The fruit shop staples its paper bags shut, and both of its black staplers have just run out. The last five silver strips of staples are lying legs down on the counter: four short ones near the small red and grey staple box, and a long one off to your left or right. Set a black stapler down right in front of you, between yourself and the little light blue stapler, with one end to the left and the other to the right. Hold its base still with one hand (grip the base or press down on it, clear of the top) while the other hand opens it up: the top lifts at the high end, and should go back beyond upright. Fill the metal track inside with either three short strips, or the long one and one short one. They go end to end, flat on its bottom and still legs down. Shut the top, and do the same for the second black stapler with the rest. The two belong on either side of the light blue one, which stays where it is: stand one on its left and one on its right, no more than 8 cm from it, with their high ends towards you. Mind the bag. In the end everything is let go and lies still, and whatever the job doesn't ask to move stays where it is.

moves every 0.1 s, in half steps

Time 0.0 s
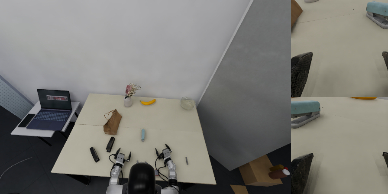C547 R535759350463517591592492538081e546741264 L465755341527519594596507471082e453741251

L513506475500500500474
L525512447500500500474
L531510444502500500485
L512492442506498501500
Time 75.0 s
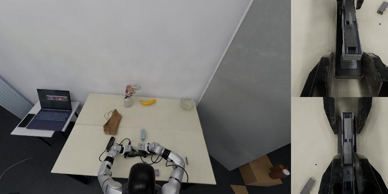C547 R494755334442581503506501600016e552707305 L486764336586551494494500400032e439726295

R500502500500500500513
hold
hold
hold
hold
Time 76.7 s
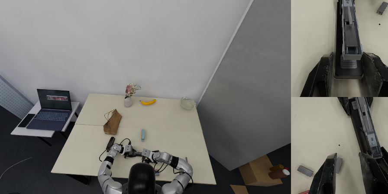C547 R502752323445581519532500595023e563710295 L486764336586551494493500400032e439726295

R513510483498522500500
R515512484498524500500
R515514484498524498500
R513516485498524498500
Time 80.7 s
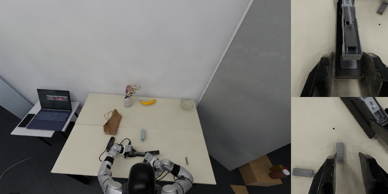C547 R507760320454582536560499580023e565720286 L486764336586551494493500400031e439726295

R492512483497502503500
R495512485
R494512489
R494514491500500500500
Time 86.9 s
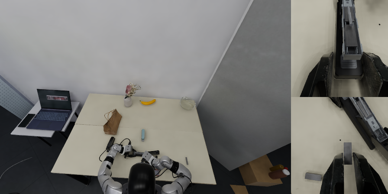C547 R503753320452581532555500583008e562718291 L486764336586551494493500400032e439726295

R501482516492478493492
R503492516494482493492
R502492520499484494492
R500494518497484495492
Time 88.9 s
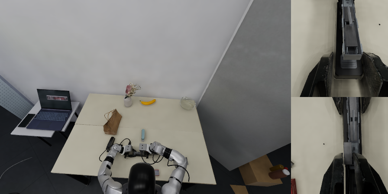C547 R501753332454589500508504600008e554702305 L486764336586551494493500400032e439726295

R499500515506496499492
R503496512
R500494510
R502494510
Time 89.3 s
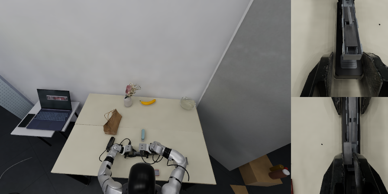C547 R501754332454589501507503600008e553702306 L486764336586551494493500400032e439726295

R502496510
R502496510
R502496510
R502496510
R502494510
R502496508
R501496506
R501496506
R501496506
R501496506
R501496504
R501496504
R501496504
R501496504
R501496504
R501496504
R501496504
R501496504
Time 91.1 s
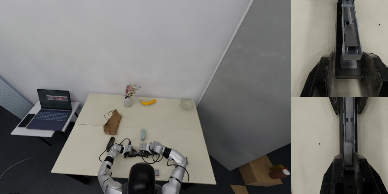C547 R501753333455589502507502600008e553702306 L486764336586551494493500400032e439726295

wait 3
R500506502
R503512503
R500510502
R500510498
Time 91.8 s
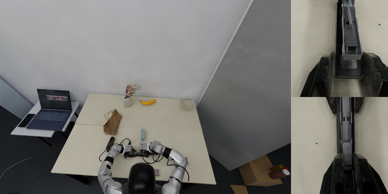C547 R501754334454589503507501600008e553702306 L486764336586551494493500400032e439726295

R499506496
R499506496
R499506496
R499506496
R499506496
R499506496
R499506496
R499506494
R499506494
R499504496
R499504496
R499504496
R497504497
R497504497
R499502496
hold
R500502498
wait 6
R500502498
R502504498
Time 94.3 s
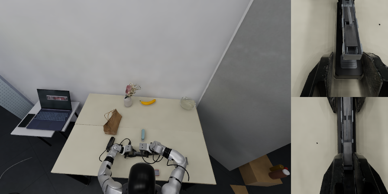C547 R501755334455589502507501600008e553702305 L486764336586551494493500400032e439726295

R502506498
R500506500
R500506500
R500508502
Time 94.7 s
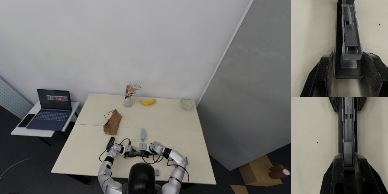C547 R501755334454589502507502600008e553703305 L486764336586551494494499400032e439726295

R500508500
R500510500
R500510498
R500510500
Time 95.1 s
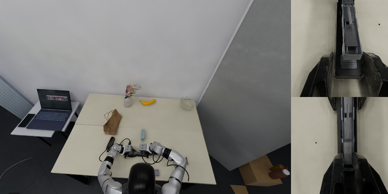C547 R501757334454589502507501600008e553703305 L486764336586551494493499400032e439726295

R500500500
hold
hold
hold
R496500501
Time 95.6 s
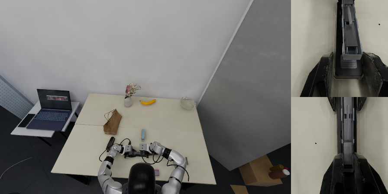C547 R501757334454589502507501600008e553703305 L486764336586551494493499400032e439726295

R490500500
R484498501500502498492
R484498501
R490498500
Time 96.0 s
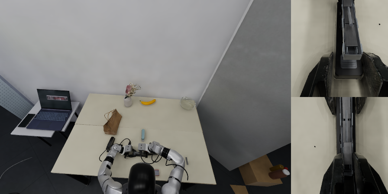C547 R500756334456590503507501600008e551703306 L486764336586551494493499400032e439726295

R494500499
R496500499
R496500499
R496500499
R496500499
R496500499
R495500497
R495500497498500500514
R495500497498500500514
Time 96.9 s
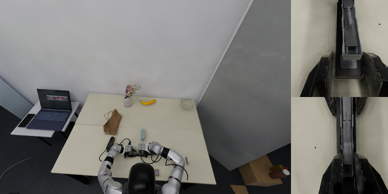C547 R499756334456590502507501600015e551703306 L486764336586551494493500400032e439726295

R496500499500502500511
hold
R498498498
R495496497
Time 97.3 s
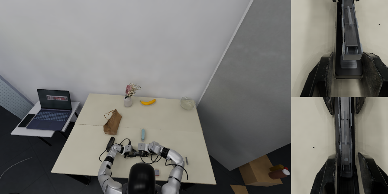C547 R500757335457590503508500600021e551703306 L486764336586551494493500400032e439726295

R495496497
R509472502
R525448509
R555432517498500511500
R576432520499502515500
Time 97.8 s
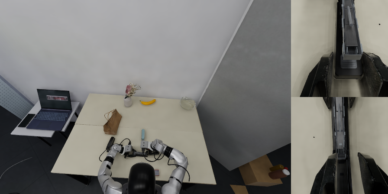C547 R507749336455589503510501600021e555699304 L486764336586551494493500400032e439726295

R579442515503502522500
R572452511503502524500
R551468507504500520500
R548474502505502521500
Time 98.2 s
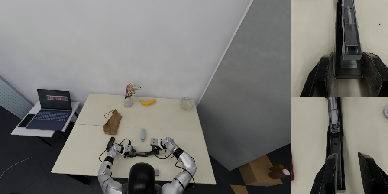C547 R519743338445583504511503599021e565696297 L486764336586551494493500400032e439726295

R555476498506504525500
R565476496506506529500
R554474492507504533500
R550480493509504533500
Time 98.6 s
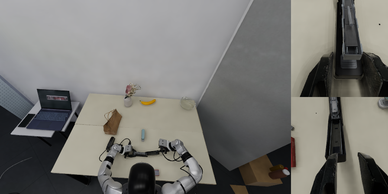C547 R530741336434575508515503599021e571697289 L486764336586551494493500400032e439726295

R548482494509506533500
R543488492509506533500
R543490492509508533500
R537500492511508532500
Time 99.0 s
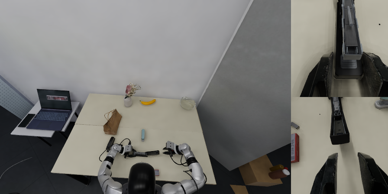C547 R537742333422561512517504598021e574701284 L486764336586551494493500400032e439726295

R533508491512510534500
R513528493512510534500
R493540497514508534500
R490528500511506524500
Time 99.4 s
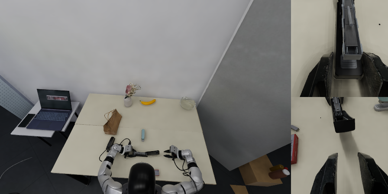C547 R538749331412545517521503598021e573708282 L486764336586551494493500400032e439726295

R489522505509506512500
R483518506506504507500
R477524505503504505500
R482526502
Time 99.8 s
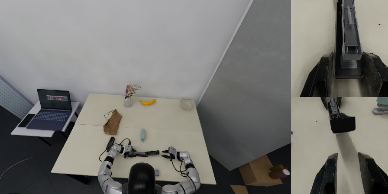C547 R534752332411540521523501597021e571713282 L486764336586551494493500400032e439726295

R487522499
R489518498500502502500
R493516497
R492516500
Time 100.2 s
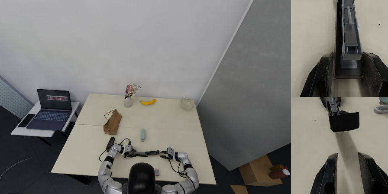C547 R532755332410539522524501597021e570715283 L486764336586551494493500400032e439726295

R494516499
R491516498
R497510497
R501508496
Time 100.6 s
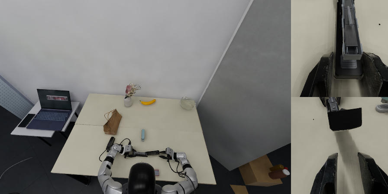C547 R530757333410539522524501597021e569716283 L486764336586551494493500400032e439726295

R503504497
R503504497
R501502496
R501502496
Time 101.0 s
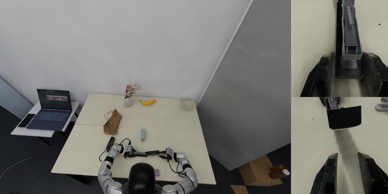C547 R530757333410539522524501597021e569717283 L486764336586551494493500400032e439726295

R501502496
R503502497
R503504497
R503504497
R503502497
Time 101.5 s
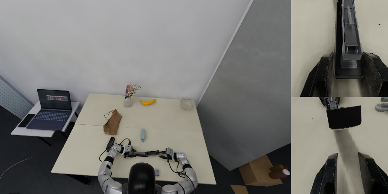C547 R530757333411539522524501597021e569717283 L486764336586551494493500400032e439726295

R501502496
R501502496
R501502496
R503502495
R503502495
R503500497
hold
hold
R503502497
R503502497
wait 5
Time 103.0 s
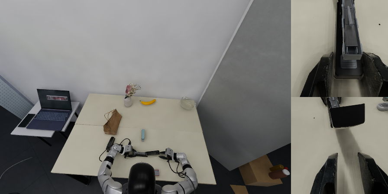C547 R530758332410539522524501597021e569717283 L486764336586551494493500400032e439726295

hold
R502500502500500502488
R502500500500500502488
R500498500500500502493
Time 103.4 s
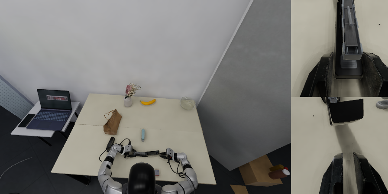C547 R531758332411539522524501597009e569717283 L486764336586551494493500400032e439726295

R494496501
R495496503
R497496503
R490468502
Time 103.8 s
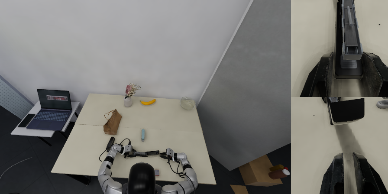C547 R531758332411539522524501597009e569716283 L486764336586551494493500400032e439726295

R482440504
R466424505
R448422507
R458446503
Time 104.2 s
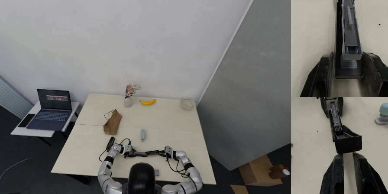C547 R527748332411540521523500597009e573709282 L486764336586551494493500400032e439726295

R450452505
R441450509499498504500
R426448508499494496500
R422456507496492491500
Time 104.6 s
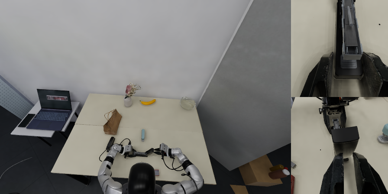C547 R517740333411541520521500598008e573705284 L486764336586551494493500400032e439726295

R419476504495490485500
R415490502492490481500
R414504501493488479500
R420516499495488477500
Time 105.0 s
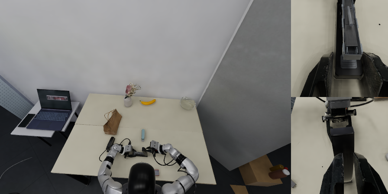C547 R502738334415551513515501599008e568704293 L486764336586551494493500400032e439726295

R426528500497488476500 Le495490505
R433534503496490474500 Le495490505
R458526505498494482500
R469528507499496484500
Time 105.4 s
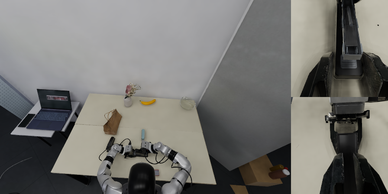C547 R492743334421561506509502600008e559705301 L486764335586551493493499400032e438725296

R473528508501496485500
R464526506503494487500
R475520506504498489500
R480516504502498491500
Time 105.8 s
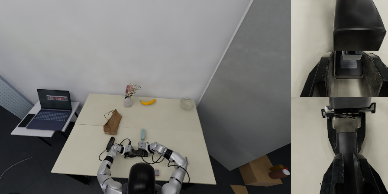C547 R488749334426567504508502600008e555706304 L486764336586551494493499400032e438725296

R482512504503498493500
R483510506503498493500
R485508505
R486510503503498495500
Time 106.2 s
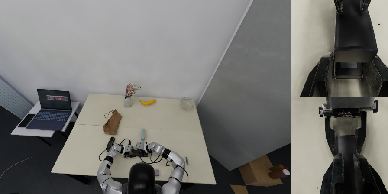C547 R486750335428569504507502600008e552707305 L486764336586551494493499400032e438725296

R490514500501500494500
R489518498500500492500
R493518497498500492500
R497516497499500494500
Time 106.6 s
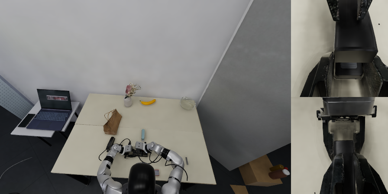C547 R485750336428569505507500600008e551707306 L486764336586551494493499400032e438725296

R501516494499498494500
R501516494499498494500
R499516494497500495500
R499516494497500495500
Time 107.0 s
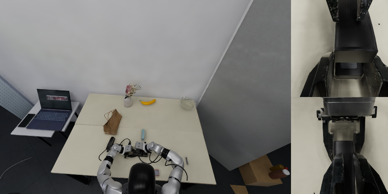C547 R485750336427569505507499600008e551707306 L486764336586551494493499400032e438725296

R501516494497500495500
R501516494497500495500
R501516494496500493500
R517496492497502495537
R533478491497506495537
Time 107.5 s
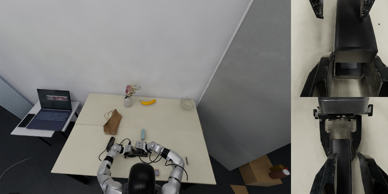C547 R487751337429570507509499600031e552706305 L486764336586551494493499400032e438725296

R556482484496512499524
R561484487497520507505
R563488490502522510500
R564486492505524511500
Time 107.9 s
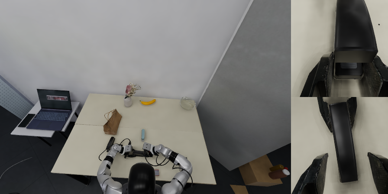C547 R501751334431571514522502597045e563705298 L486764336586551494493499400032e438725296

R564486494505524511500
R564486494505526513500
R536486498506516509500
R539484500506518509500 L500482500
